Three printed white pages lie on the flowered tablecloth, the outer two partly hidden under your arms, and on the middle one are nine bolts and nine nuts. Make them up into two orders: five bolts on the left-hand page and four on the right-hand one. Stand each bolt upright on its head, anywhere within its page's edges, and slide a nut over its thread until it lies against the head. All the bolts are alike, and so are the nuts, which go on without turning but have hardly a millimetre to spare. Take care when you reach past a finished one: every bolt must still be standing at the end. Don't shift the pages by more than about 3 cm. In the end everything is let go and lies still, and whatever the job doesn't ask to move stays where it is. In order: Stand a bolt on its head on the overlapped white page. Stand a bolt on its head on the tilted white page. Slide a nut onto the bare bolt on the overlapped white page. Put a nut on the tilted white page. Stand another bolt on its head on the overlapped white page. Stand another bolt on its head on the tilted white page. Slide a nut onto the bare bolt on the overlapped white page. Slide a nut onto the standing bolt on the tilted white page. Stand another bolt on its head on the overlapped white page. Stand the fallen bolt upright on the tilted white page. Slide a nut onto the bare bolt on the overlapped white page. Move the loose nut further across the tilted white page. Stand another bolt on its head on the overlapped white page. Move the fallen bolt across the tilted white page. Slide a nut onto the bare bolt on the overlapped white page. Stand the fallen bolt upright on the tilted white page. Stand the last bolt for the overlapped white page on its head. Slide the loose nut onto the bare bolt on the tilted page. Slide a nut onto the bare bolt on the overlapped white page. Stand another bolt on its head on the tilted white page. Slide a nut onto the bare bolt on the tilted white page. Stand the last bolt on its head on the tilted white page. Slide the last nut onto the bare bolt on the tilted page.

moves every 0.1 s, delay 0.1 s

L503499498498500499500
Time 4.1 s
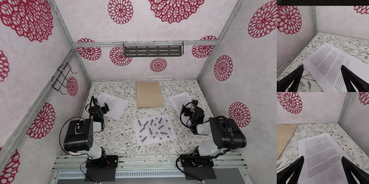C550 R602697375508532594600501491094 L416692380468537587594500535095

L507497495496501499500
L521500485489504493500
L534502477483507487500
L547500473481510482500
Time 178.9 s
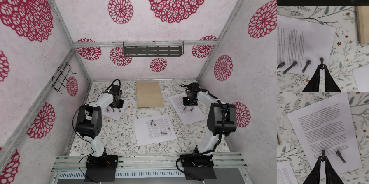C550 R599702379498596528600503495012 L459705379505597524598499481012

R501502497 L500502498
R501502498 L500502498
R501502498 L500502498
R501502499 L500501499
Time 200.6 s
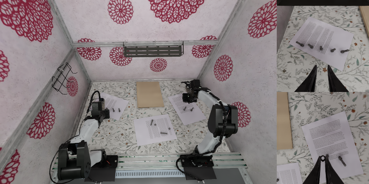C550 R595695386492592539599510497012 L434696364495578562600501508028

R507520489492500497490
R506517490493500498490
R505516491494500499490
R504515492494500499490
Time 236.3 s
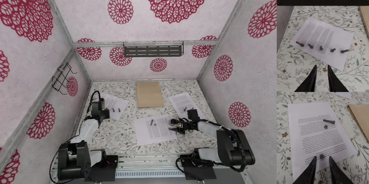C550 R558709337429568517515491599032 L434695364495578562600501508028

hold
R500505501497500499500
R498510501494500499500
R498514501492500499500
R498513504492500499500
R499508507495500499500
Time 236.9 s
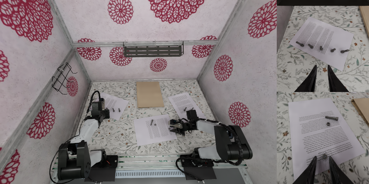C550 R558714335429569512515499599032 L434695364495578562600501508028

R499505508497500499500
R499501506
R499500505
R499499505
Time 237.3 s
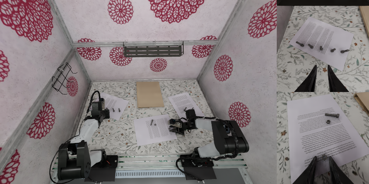C550 R558716336429570509515502599032 L434695364495578562600501508028

R499499504
R499499505
R499500504
R499500503
hold
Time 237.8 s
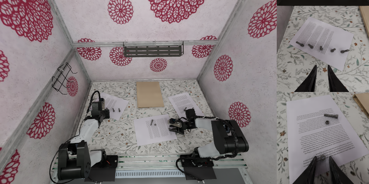C550 R558715337429570509515502599032 L434695364495578562600501508028

hold
hold
R502501500
R502501500
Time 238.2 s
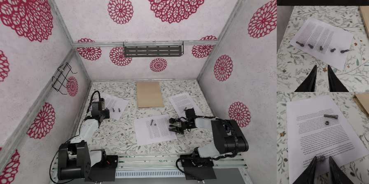C550 R557715337429570509515502599032 L434695364495578562600501508028

hold
hold
hold
hold
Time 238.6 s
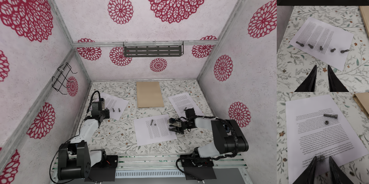C550 R558715337429570509515502599032 L434695364495578562600501508028

hold
hold
hold
R500500500500500500467
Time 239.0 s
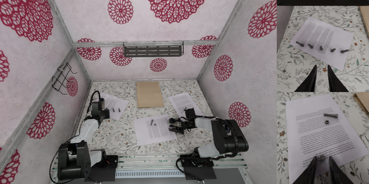C550 R558715337430570509515503599032 L434695364495578562600501508028

R500500500500500500467
R500500500500500500488
R500500500500500500488
R499500500500500500488
R500495498499500500490
R500490495497500500490
R505476494491506497490
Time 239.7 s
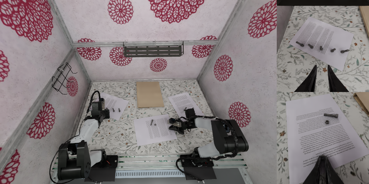C550 R558715337430571508515503599012 L434695364495578562600501508028

R509463493486513495490
R520454505482527490490
R529455513478539487490
R538464524478546487490
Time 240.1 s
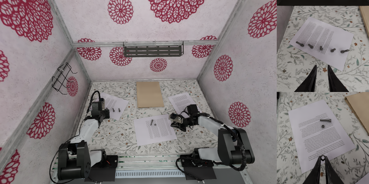C550 R561703339435575512528509596012 L434695364495578562600501508028

R545472531480548488490
R550483535483550489490
R552489539485550490490
R553496540487551492490
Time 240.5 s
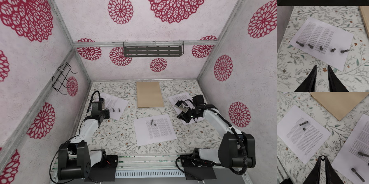C550 R574692351453585525568516572012 L434695364495578562600501508028

R554497541490552493490
R555499542494552494490
R555499543498551494490
R553503539501547494490
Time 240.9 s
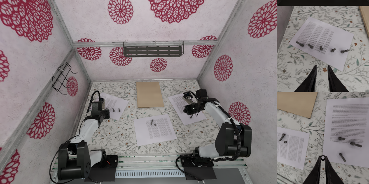C550 R590693361474591531594517529012 L434695364495578562600501508028

R550506534504543494490
R537506520505529496490
R525505510505517497490
R516506502502509497490
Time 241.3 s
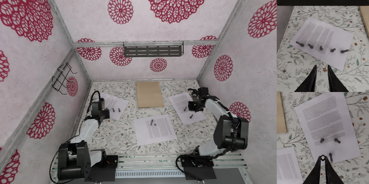C550 R602696366491593535599512494012 L434695364495578562600501508028

R512511495499506496490
R511512493498505495490
R511513492497505495490
R509510496498504496490
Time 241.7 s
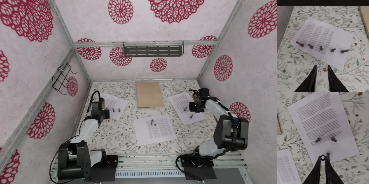C550 R604698365494594533599510489012 L434695364495578562600501508028

R508506499500503497490
R506504500500503498490
R505503500501503498490
R505503500501503499490
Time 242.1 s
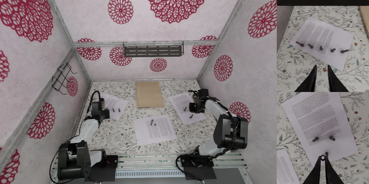C550 R605699364496595532599508488012 L434696364495578562600501508028

R504503500
R504502501
R503500502
R502499503
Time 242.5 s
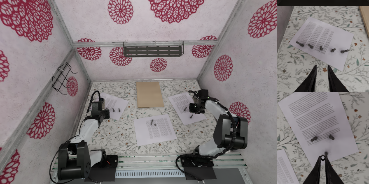C550 R606700363497595531599507486012 L434696364495578562600501508028

R501499502
hold
hold
hold
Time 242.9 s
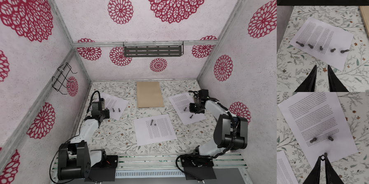C550 R606700364498595532599507486012 L434696364495578562600501508028

hold
R502502495498500498490
R504504490496501497490
R505506487494501496490
R504506485494501496490
R502505486494500498490
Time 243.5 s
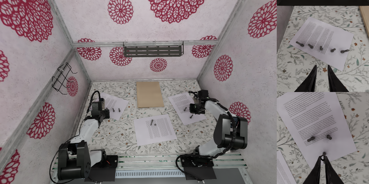C550 R607701362501595530599504484012 L434696364495578562600501508028

R501504487494500499490
R500501491496500500490
R500500493497500500490
R499500495
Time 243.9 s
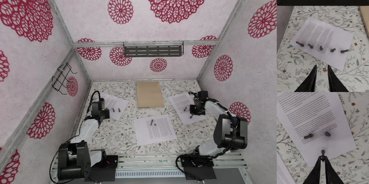C550 R608703360502596527599503484012 L434696364495578562600501508028

R499500495
R499500495
R499500496
R499499497
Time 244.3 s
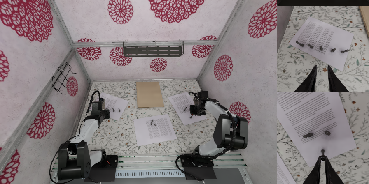C550 R608703359502597526599502484012 L434696364495578562600501508028

hold
hold
R500498501
R500498502
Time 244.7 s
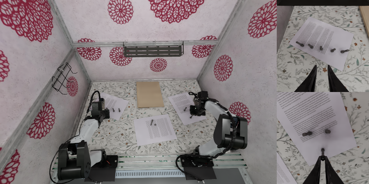C550 R608703359502597525599502484012 L434696364495578562600501508028

R500498502
R500498502
R500498502
R500498502
R500498502
R500498502
R500498502
R500499502
R500499502
hold
R500499502
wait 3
R500500499499500500490
R499501496
R499502494497500500490
R499502492496500500490
R499503492496500500490
R499502493497500501490
R499502495
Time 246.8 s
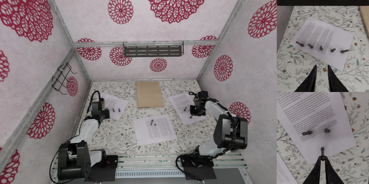C550 R608703358502597524599502483012 L434696364495578562600501508028

R499502495
R499501496
R498501496
R499501496
R499501498
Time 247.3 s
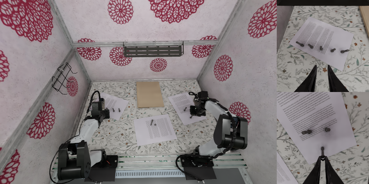C550 R608703357502597523599502483012 L434696364495578562600501508028

hold
hold
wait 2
R500499503509499499490
R501498507519499498490
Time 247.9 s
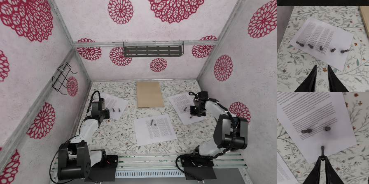C550 R608703357502597523599502483012 L434696364495578562600501508028

R501498506526499497490
R502498508530500496490
R503498512533500495490
R503496514535500495490
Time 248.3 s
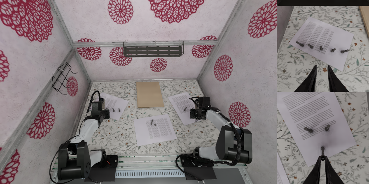C550 R607703354504591542599502485012 L434696364495578562600501508028

R503496514533500495490
R502499512529500496490
R502503511519500497490
R501506508511500499490
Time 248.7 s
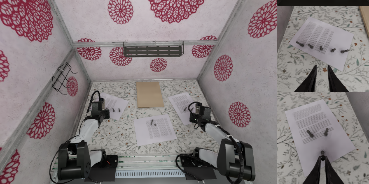C550 R607704355508575566599502485012 L434696364495578562600501508028

R501510507506500500490
R501515506504500500490
R501519504
R501518505503500500490
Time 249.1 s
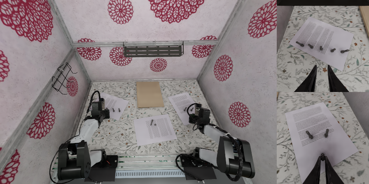C550 R608707356509572569599502485012 L434696364495578562600501508028

R501515505503500500490
R501513503
R501507503504500500490
R501503503504500500490
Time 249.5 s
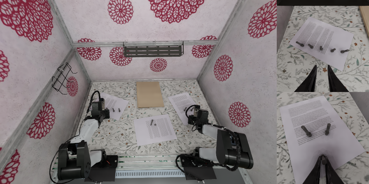C550 R608713356508573568599502486012 L434696364495578562600501508028

R501500504504500500516
R501501503503500500516
R501502502503500500514
R501502502
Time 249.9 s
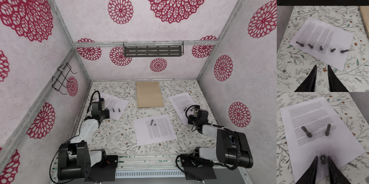C550 R608712357508572569599502486027 L434696364495578562600501508028

R501502501
hold
R500499502
hold
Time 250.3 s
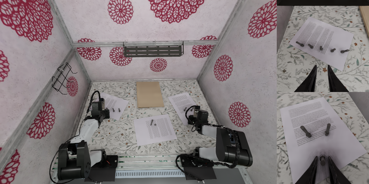C550 R608713357508571570599503486027 L434696364495578562600501508028

R498499492498500500500
R497499483495500501500
R493493464491500502500
R490489449488500502500
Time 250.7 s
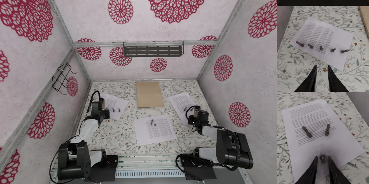C550 R607711356508570571599503486027 L434696364495578562600501508028

R482486450485489494500
R475488456482479485500
R465496469479469478500
R460492482481463473500
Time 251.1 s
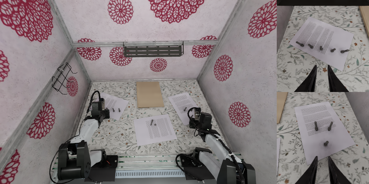C550 R602703346505573569600495499027 L434696364495578562600501508028

R460492489484461472500
R461493491485460471500
R462496492486460471500
R462496493488459472500
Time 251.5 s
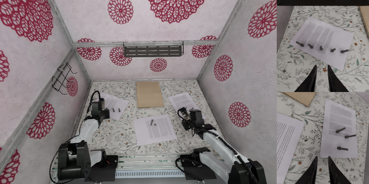C550 R585700346495581558586474543027 L434696364495578562600501508028

R462496494489458472500
R463496494490458472500
R462497494491457472500
R463497494492456472500
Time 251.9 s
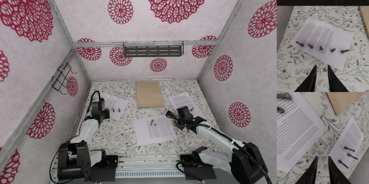C550 R569699347492588547549463579027 L434696364495578562600501508028

R464498493492455473500
R465499494493455473500
R466500493493454473500
R466501492493453472500
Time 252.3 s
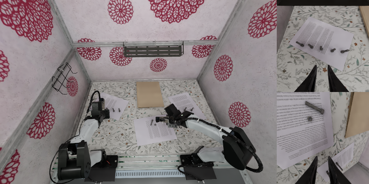C550 R552699347492592538499462592027 L434696364495578562600501508028

R467503493494453472500
R467503493494452472500
R469506493494452472500
R470508493495452472500
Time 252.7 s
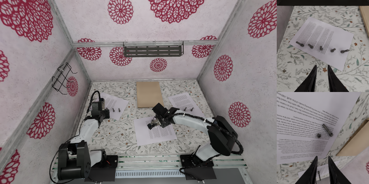C550 R535701347496595532449471581027 L434696364495578562600501508028

R472514493495453473500
R475518493496455474500
R487518492496468479500
R498515492497481485500
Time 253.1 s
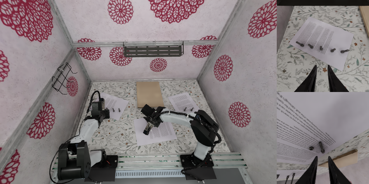C550 R520707347500596529414486550027 L434696364495578562600501508028

R507507493498491489500
R508501495499496492500
R508499495499497492500
R508499495499498493500
